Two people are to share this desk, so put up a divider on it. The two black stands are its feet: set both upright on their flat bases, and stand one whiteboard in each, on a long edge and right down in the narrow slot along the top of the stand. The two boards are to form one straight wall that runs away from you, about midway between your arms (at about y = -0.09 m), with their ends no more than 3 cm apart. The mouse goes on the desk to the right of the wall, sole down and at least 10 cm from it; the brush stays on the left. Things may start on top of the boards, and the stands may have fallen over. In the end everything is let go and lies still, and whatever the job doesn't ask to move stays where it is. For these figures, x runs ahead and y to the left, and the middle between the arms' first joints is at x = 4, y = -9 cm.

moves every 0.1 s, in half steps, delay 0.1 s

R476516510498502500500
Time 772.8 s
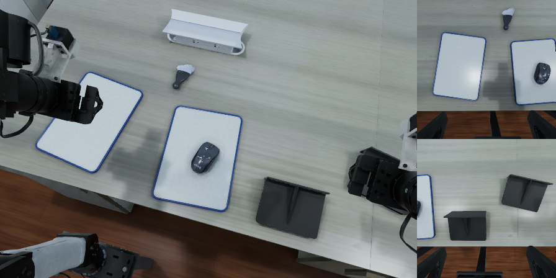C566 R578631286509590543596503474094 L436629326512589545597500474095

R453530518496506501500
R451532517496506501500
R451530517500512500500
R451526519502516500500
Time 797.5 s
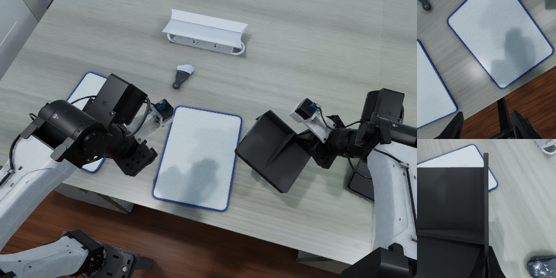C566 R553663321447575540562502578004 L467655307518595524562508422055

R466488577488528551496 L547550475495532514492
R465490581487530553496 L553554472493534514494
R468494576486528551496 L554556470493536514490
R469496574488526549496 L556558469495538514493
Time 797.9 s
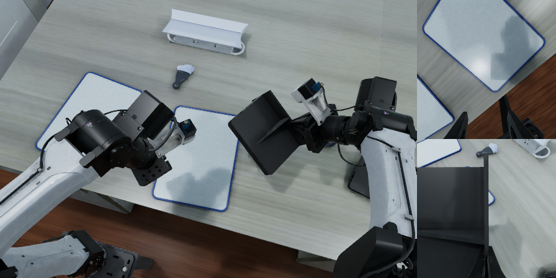C566 R549662331439567543571520568004 L476662302516597517547508412044

R475496562490522540496 L545548474497532511500
R476500560490520540496 L545550474495532512494
R477502564490520540496 L549550473495534514494
R481502561492518535496 L545548474495530514500
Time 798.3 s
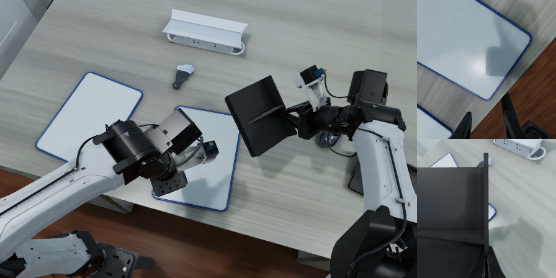C566 R546662338435560546574537557004 L484669297514598512530507405036

R479508561491518535496 L546552470495534514500
R477510564491518535496 L546552470495534514500
R481508561492514533496 L541548473495532512500
R481514561491516535496 L546550470493534514495
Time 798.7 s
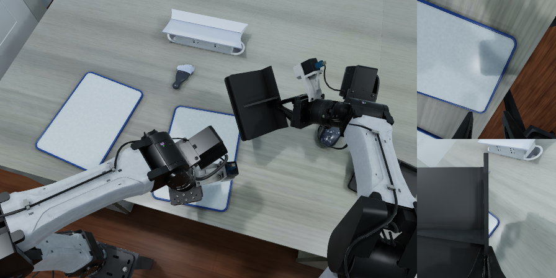C566 R543664345432556548574550545004 L493677291509599507512506401036

R481518563489516536496 L550548469495536512495
R483516556491514531496 L549540473496532509500
R481522561488514534496 L550544471496534509500
R480526565487516536496 L551546472494534510500
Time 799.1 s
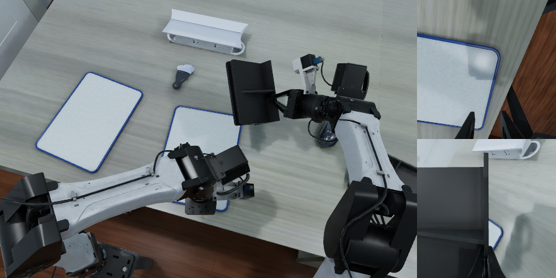C566 R541668351430552549570564533004 L500685287505600503496504400031

R483518556491514531496 L540538479496526507500
R482524558490514532496 L527542485495520505500
R481524563488516534496 L514544490497512503500
R477532572485518537496 L509536494497508503500
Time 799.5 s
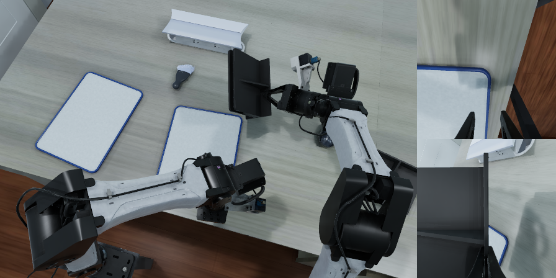C566 R539672358428547551563575518004 L506691285503600503485503401031

R476540574481520540496 L498530492495506505500
R477540572479520540496 L493518489495504505500
R480534573481522540496 L491512490495504505500
R483530569487518536496 L489512488496504507500
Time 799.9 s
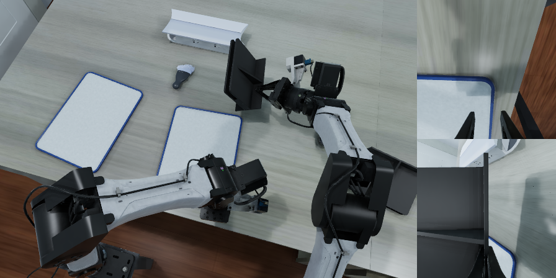C566 R535681366427543553550587498004 L507693285504600503484504401031

R485528562492516533496 L486512487494504508500
R491534546498510523496 L487512489494504508500
R494538533504506515496 L487510491496502507500
R498540523508502508496 L490506492497500505500
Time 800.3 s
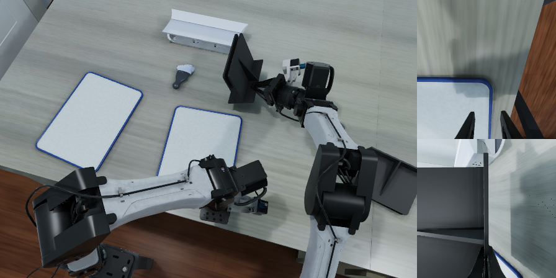C566 R533687372427540555538591486004 L506695284502600501482502402031

R499542519512500505496 L493502496
R498532515513498503496 L497500497
R497524513513498501496
R496516509513496501496
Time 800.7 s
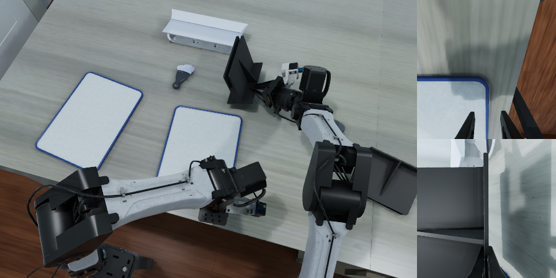C566 R533691373427538556537592485004 L505695284501600500482501402031

R498512509513496501496
R498514507511496501496
R498514507511496501496
R500514506509496502496
